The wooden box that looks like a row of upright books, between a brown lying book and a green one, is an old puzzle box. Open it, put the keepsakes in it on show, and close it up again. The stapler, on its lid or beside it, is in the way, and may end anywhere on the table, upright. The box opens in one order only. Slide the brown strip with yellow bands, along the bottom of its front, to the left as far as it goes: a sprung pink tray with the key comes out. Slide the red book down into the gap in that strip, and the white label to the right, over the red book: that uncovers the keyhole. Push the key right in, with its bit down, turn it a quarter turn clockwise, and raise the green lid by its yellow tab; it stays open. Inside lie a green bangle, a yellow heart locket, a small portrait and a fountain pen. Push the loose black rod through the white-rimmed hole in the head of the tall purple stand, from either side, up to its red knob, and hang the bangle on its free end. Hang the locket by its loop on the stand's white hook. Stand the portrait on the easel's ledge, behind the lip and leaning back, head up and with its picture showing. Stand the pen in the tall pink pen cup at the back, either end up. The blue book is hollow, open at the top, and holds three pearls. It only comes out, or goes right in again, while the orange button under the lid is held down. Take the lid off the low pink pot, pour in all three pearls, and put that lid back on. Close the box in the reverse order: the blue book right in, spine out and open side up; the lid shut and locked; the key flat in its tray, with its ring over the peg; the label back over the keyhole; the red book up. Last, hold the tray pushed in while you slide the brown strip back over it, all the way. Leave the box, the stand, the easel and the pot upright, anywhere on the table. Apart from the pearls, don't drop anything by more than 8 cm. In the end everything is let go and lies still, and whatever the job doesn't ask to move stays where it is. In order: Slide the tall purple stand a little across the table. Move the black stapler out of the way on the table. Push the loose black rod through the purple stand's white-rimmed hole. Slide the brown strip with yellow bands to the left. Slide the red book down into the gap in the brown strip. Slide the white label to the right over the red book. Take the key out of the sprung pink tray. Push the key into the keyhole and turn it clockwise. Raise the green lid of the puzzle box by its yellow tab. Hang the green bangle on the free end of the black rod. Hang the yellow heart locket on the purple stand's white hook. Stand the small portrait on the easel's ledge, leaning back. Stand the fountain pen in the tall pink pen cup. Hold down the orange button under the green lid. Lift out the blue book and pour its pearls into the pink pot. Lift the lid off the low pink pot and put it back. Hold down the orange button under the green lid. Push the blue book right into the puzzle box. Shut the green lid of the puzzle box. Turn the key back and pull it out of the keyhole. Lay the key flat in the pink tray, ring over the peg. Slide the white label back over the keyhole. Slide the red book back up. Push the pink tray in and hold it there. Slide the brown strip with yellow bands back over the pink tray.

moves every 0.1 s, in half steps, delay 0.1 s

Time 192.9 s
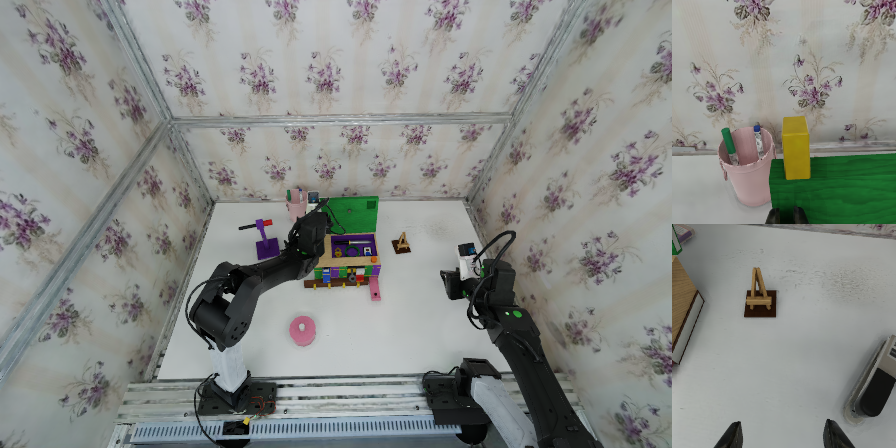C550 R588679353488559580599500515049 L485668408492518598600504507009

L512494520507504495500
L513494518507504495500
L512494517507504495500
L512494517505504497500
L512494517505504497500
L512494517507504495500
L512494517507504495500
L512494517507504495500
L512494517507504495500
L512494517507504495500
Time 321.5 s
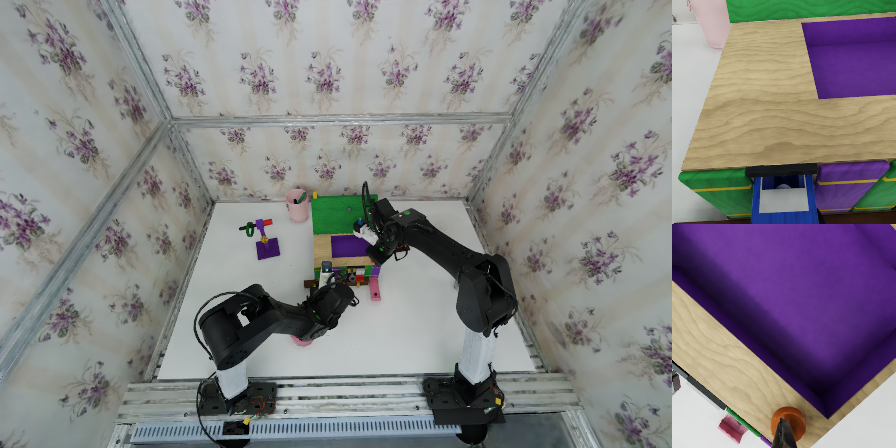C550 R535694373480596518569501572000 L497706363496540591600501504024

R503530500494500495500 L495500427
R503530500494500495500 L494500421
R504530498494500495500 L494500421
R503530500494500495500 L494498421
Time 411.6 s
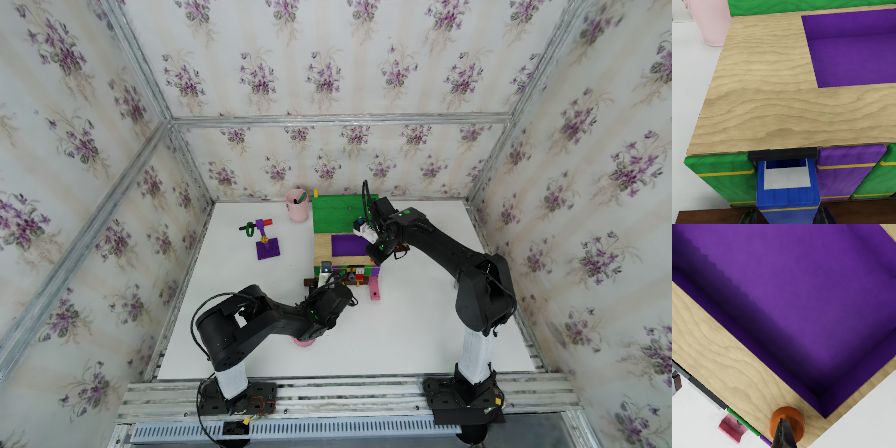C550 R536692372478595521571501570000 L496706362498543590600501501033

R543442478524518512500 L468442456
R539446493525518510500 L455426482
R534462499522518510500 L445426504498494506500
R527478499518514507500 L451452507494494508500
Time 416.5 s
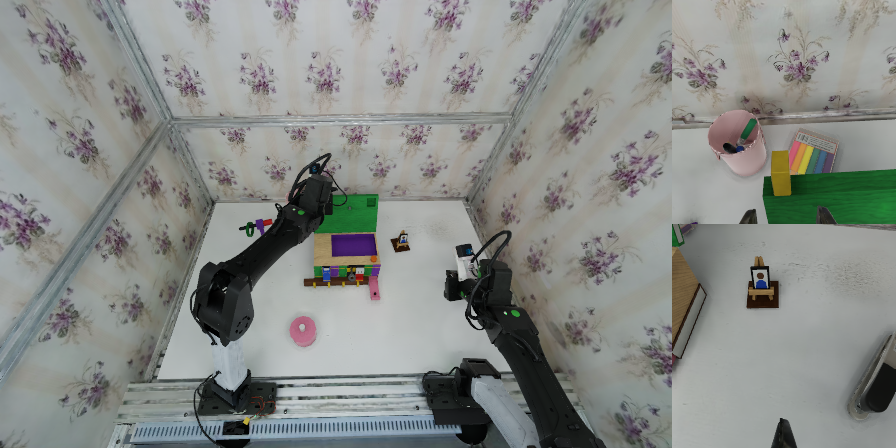C550 R587680353488561579599501515000 L488657410498547588600501502033

R500494503
R500496503
R500496503
R500496503
R502496501
R502496501
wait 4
R500498500503500500540 L499502504
R500498500502500501540 L498504506
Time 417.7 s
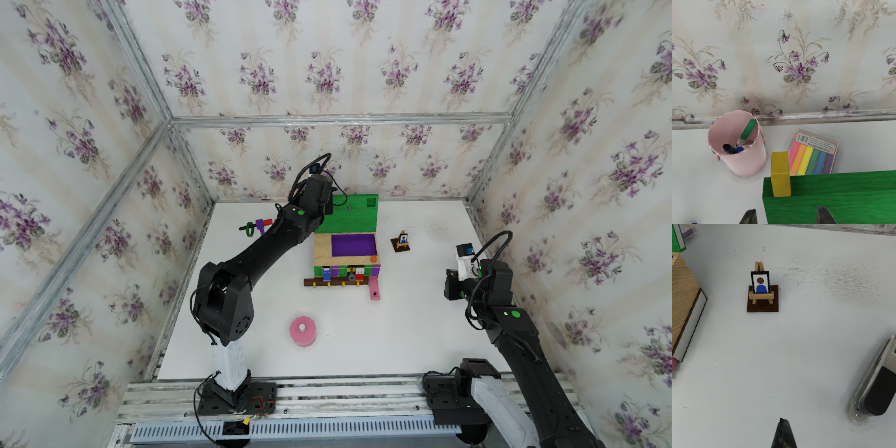C550 R587679353488560579599500515014 L488656410498547588600501502033

R500500500500500500529 L497506516
R500500500500500500505 L498508524500498500500
L496510530500496500500
L493506531
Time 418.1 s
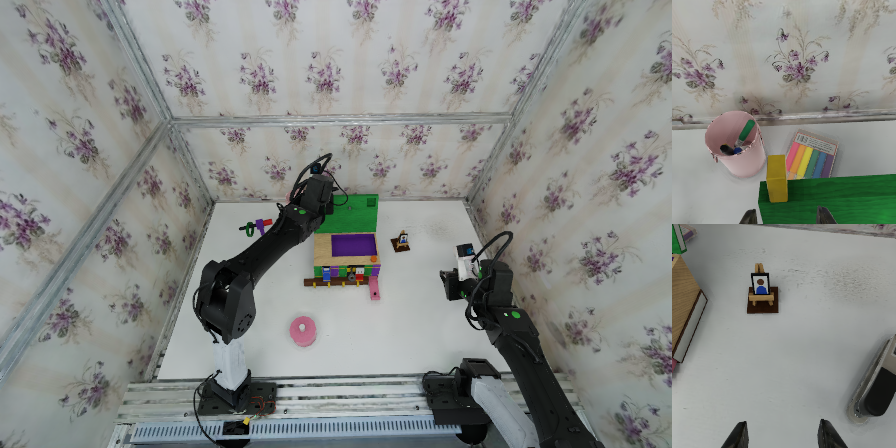C550 R587679353488559580599500515042 L489659413497548588600501502033

L490502528
L490498525503496500500
L491498524
L492498522
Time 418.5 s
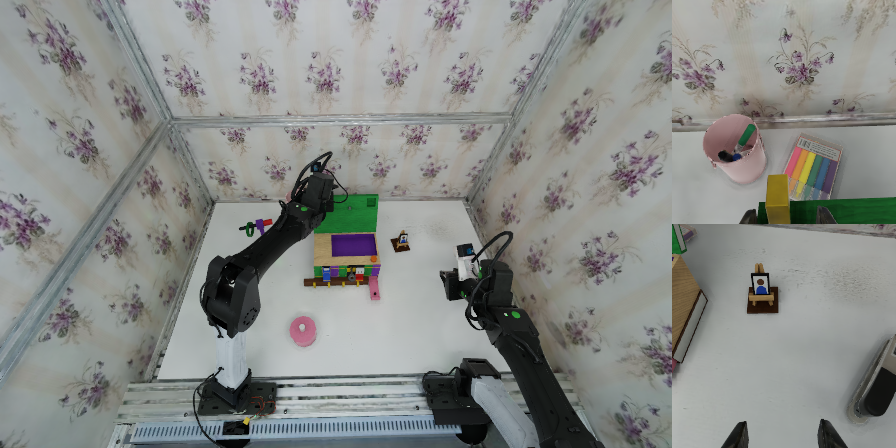C550 R587679353488559580599500515042 L489659415496548588600501504033

L493498518
L492498517500496500500
L492498517
L493498512
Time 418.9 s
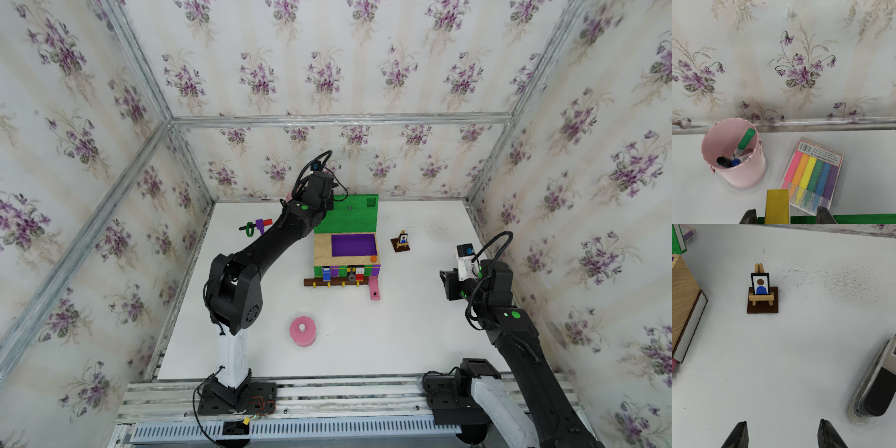C550 R587679353488559580599500515042 L489659418496547588600501504033

L489502507
L489504504
L489504504
L489504504
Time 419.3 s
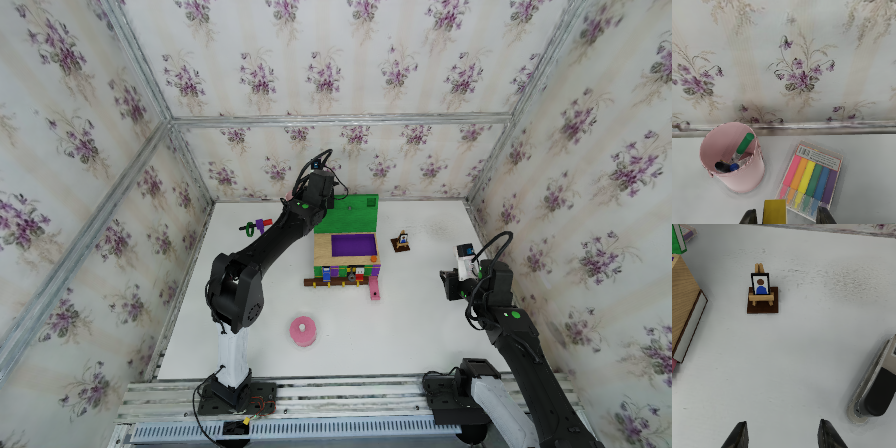C550 R587679353488559580599500515042 L489659418496546588600500505033

L490504502
L494504501
L498504499
hold
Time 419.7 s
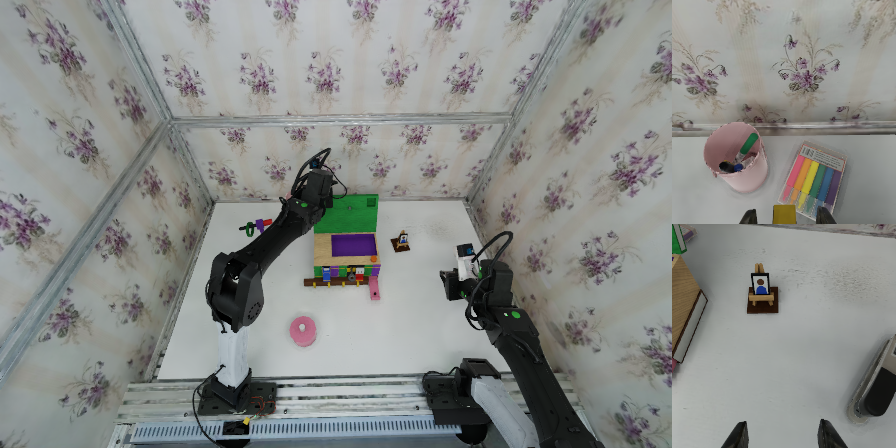C550 R587679353488559580599500515042 L488659419495547588600501505033

hold
hold
L500500500500500500476
L500500500500500500476
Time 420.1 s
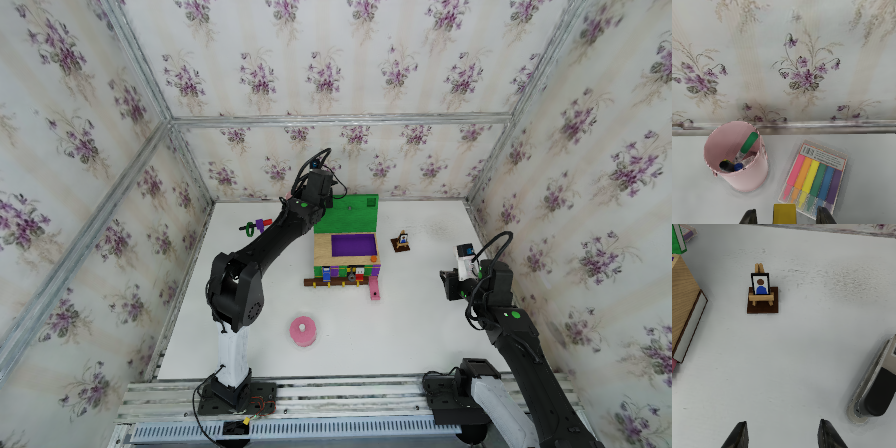C550 R587679353488559580599500515042 L488659419495547588600501505022

L500500500500500500487
hold
hold
hold
L503500500500500500506
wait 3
L503500490
L504498480500502500500
L502496456500504500500
L501496432500506500500
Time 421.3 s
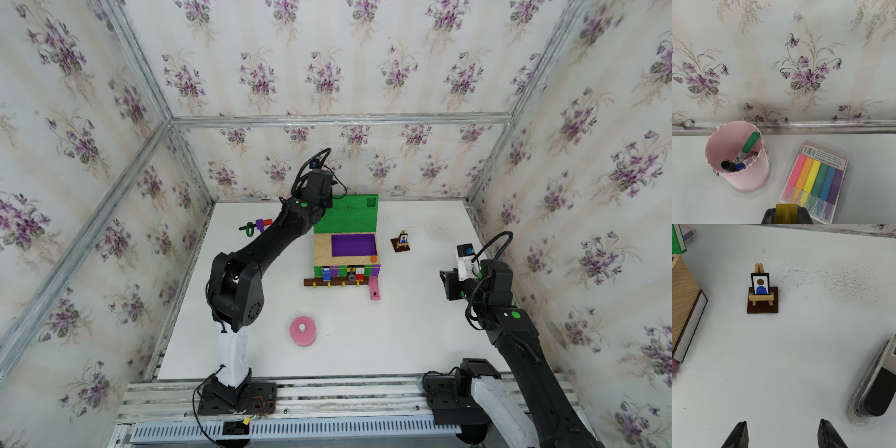C550 R587679353488559580599500515042 L487659418495546588600501505013

L500496408497506500500
L501498390493506502500
L502508383492504504500
L500518382492502504500
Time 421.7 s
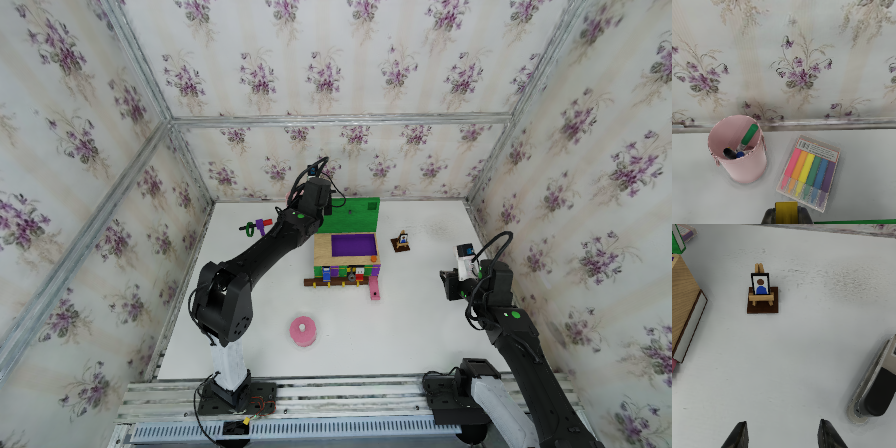C550 R587679353488559580599500515042 L488657405498544590600500503013

L499528386492500504500
L500536389490500502500
L500546392490500502500
L500554395490500502500
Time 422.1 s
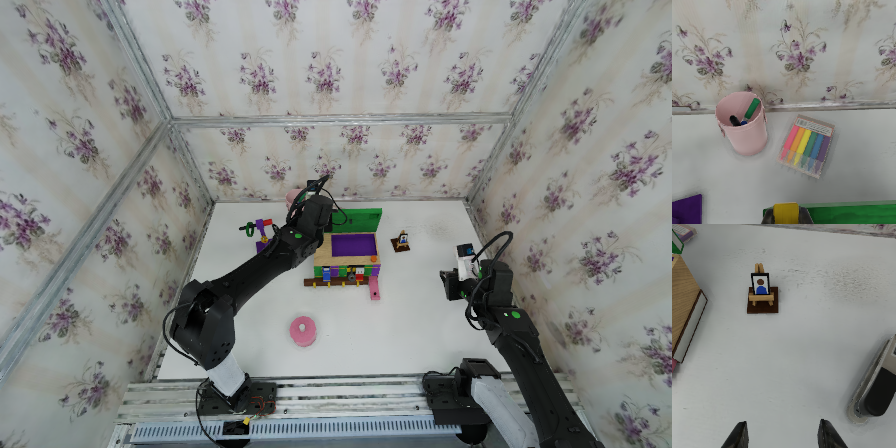C550 R587679353488559580599500515042 L488659393497544590600500503013

L499564399492500504500
L500572405492500504500
L499578412490502502500
L499582419489502504500
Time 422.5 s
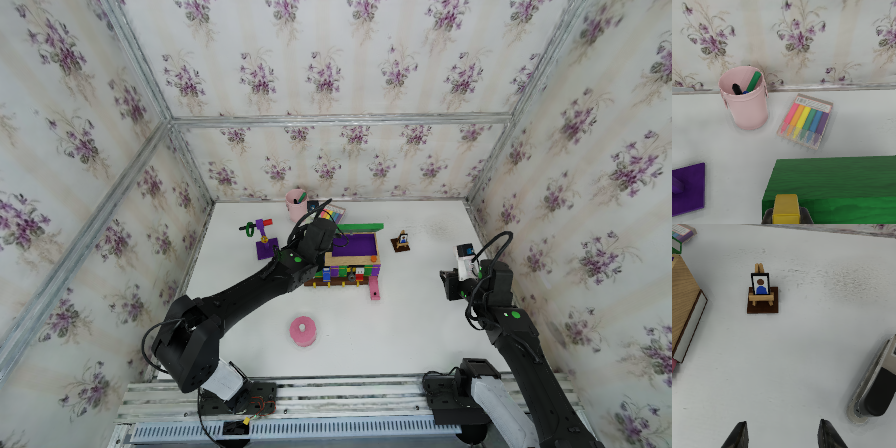C550 R587679353488559580599500515042 L489666380496543590600499504013

L498588426489504504500
L498592432491504505500
L498594439491504505500
L497592449491504505500
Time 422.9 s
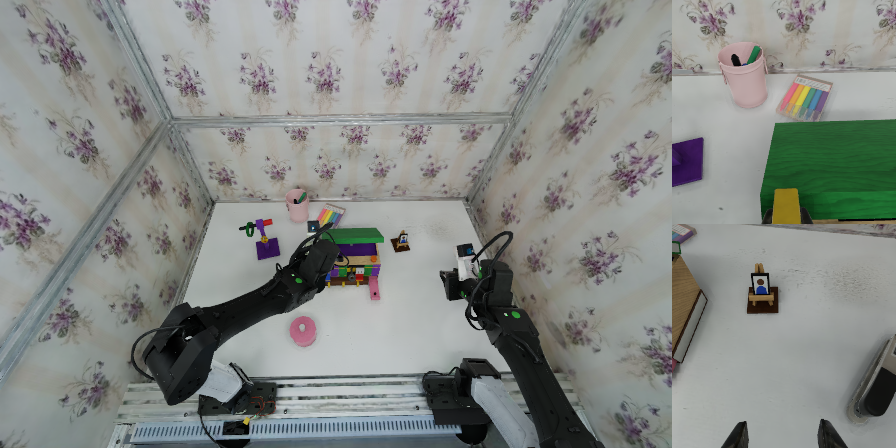C550 R587679353488559580599500515042 L489676372496542591600499505013

L497590456488504506500
L496592458487504507500
L497592462487504507500
L496594466485504506500
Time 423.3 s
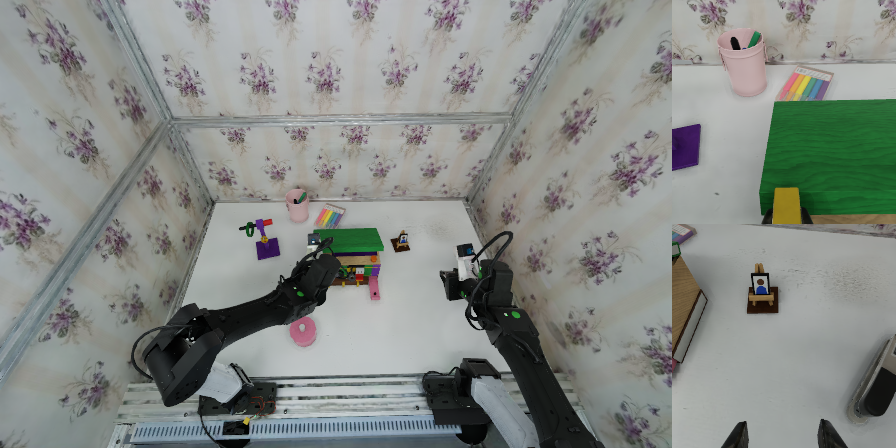C550 R587679353488559580599500515042 L489682368496541591600498505013

L495590471485504506500
L496588473485506506500
L499584476487506507500
L499578479487508507500
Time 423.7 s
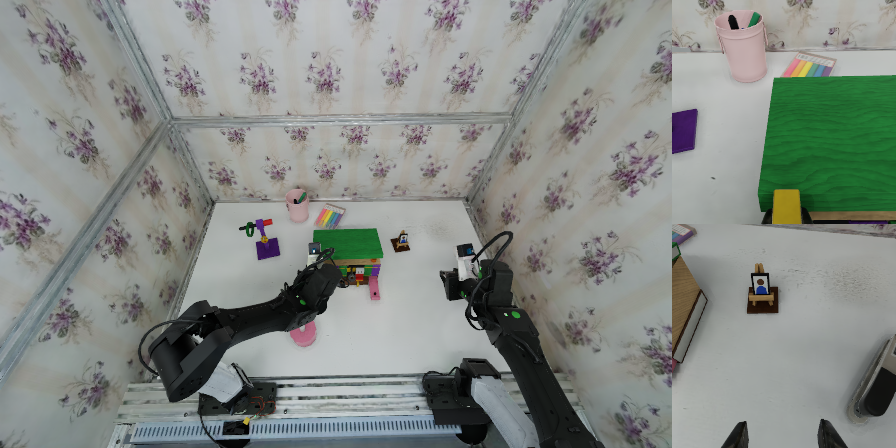C550 R587679353488559580599500515042 L489689366495542591600499505013

L499564482488506506500
L501552483490506502500
L500548484492506501500
L498550483490506502500
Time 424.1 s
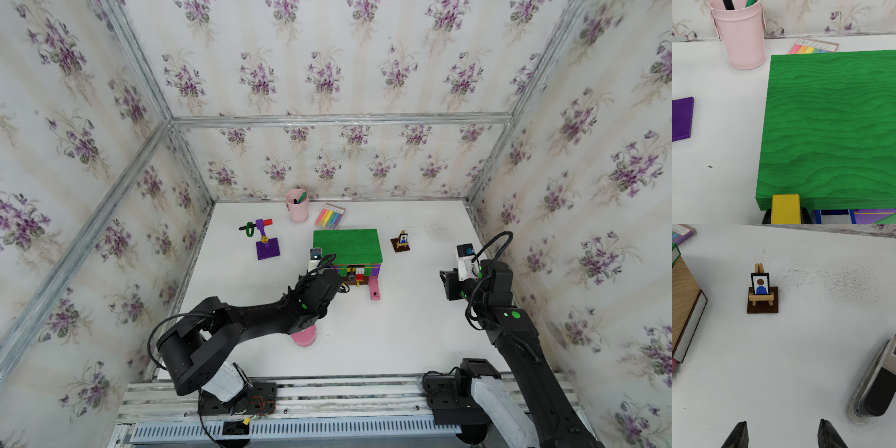C550 R587679353488559580599500515042 L489693365495543590600500505013

L500550484490506502500
L500548484490506502500
L498546483490506502500
L500540484490506502500
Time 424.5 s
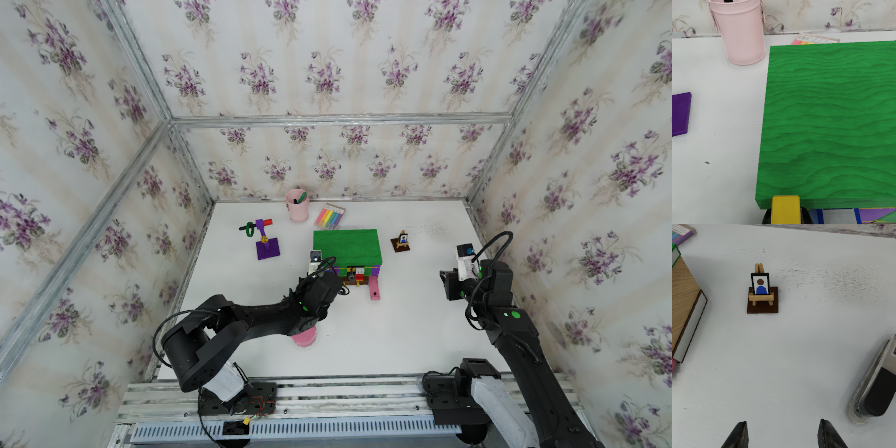C550 R587679353488559580599500515042 L489696365495543590600501505013

L500536484490506502500
L500534484490506502500
L500532484490506502500
L500532484490506502500
L500532484490506502500
L500530484490506502500
L500530484490506502500
L500530484490506502500
L500530484490506502500
L500530484492506504500
L499530486492506504500
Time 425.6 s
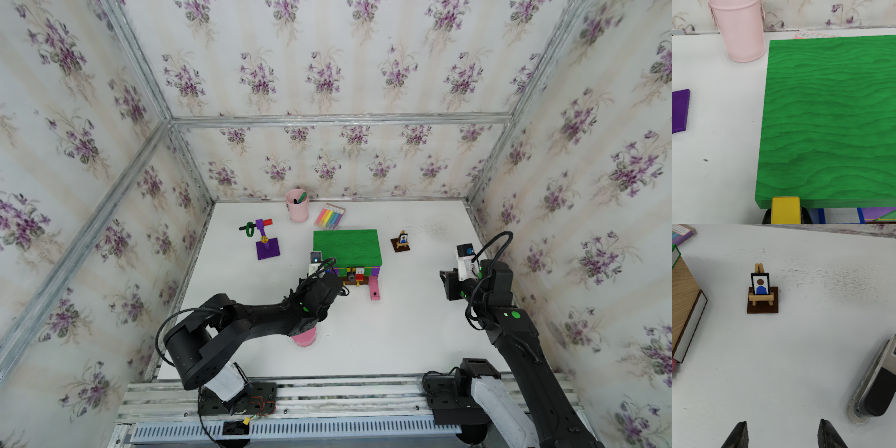C550 R587679353488559580599500515042 L489697365495543590600500505013

L496528486492506504500
L496524486492506504500
L497524485492506504500
L499524486491506505500
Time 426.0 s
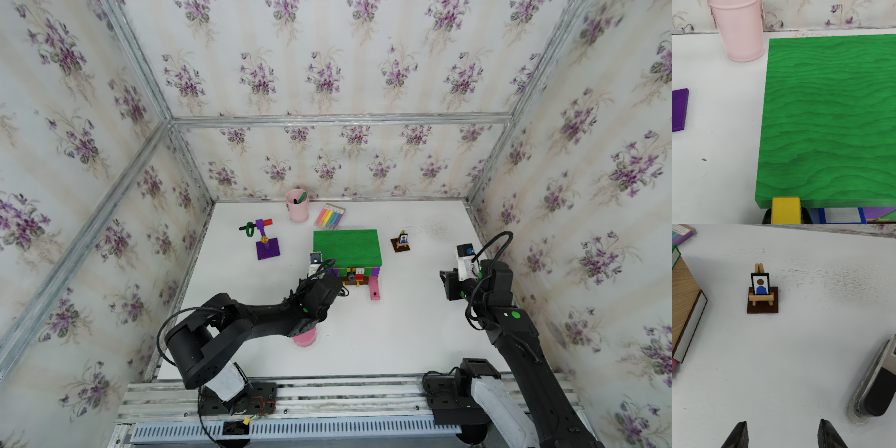C550 R587679353488559580599500515042 L489697365495543590600500505013

L496524486491506505500
L496524486491504505500
L496524486491506505500
L497524485491506505500
L496524486491504505500
L497524485491506505500
L496524486491504505500
L496524486491504505500
L496524486491504505500
L494522488491504505529
L494520488491504505529
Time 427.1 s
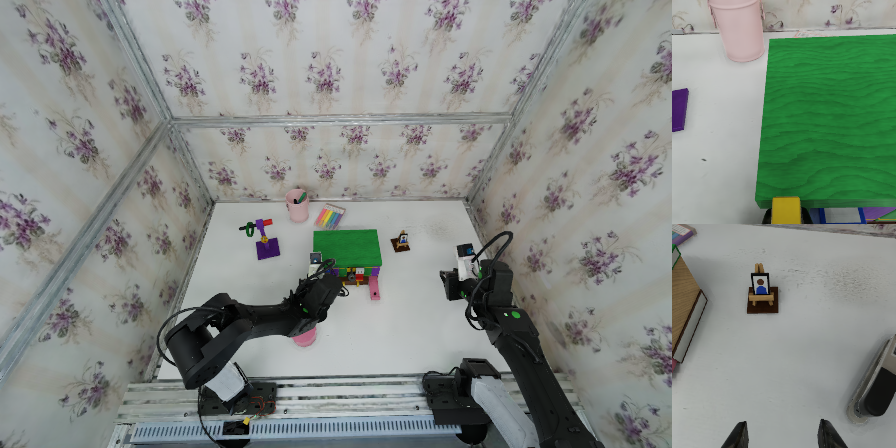C550 R587679353488559580599500515042 L489699364497545589600500504024

L495506491495502503517
L508488496
L508478499
L510468500504504495500
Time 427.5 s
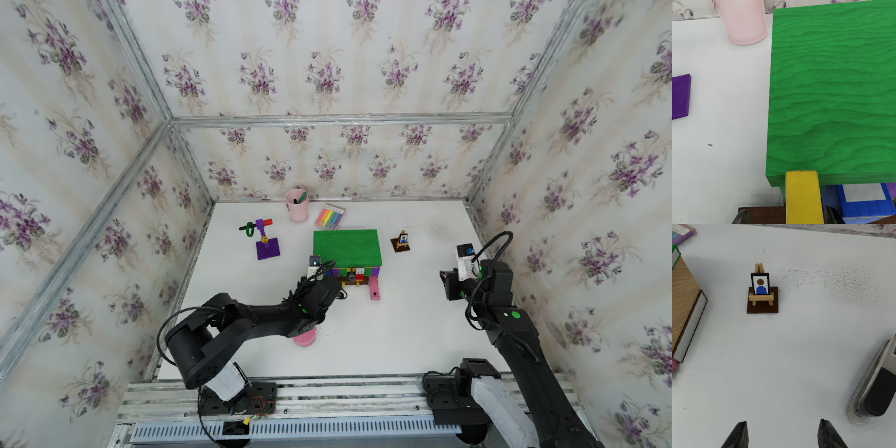C550 R587679353488559580599500515042 L487702363495549587600505504041

L510454490505502494500
L510440485508500493500
L511428468511500493500
L508424458512498494500
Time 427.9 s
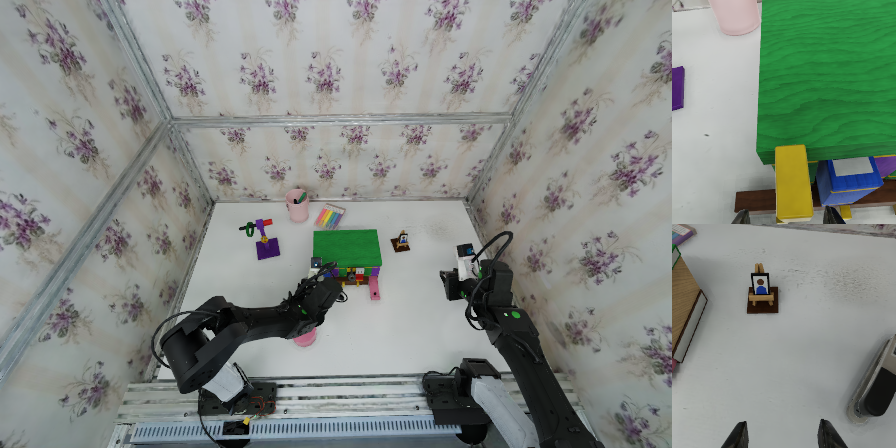C550 R587679353488559580599500515042 L489700359498551586600504500041

L511434468517500511500
L509448482519500528500
L512458494521502540500
L516462500524506547500
